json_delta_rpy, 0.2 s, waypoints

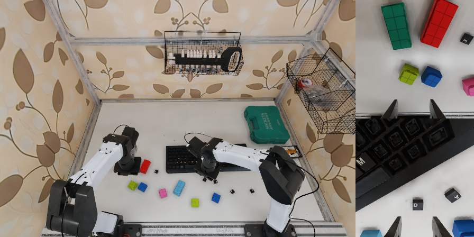R 231 -66 44, 0 0 -100, -51 -86 0, 35. L 218 262 103, -2 0 -100, 0 -100 0, 36. Camera -123 52 905, 63 1 -78, 0 -100 -1

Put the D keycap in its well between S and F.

{"right": {"position": {"x": -5.0, "y": 1.5, "z": -5.4}, "rotation": {"roll": -0.2, "pitch": 1.0, "yaw": 0.4}, "grip": 0.38}, "left": {"position": {"x": 0.1, "y": -0.1, "z": 0.1}, "rotation": {"roll": 0.1, "pitch": 0.0, "yaw": 0.1}}}
